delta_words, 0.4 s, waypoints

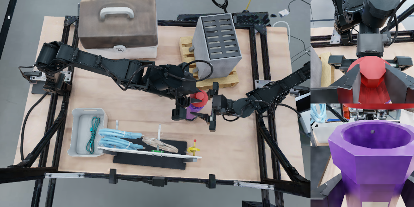R 145 801 214, -95 27 14, 14 -1 99, 54. L 139 682 214, 87 49 -7, -9 2 -100, 26. Camera 942, 0 96 27, 100 0 0

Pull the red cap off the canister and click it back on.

R left 1 up 9 near 15 tipnear 23 ccw 4 tipright 16 close 40 L left 73 up 27 away 15 tipleft 1 close 26
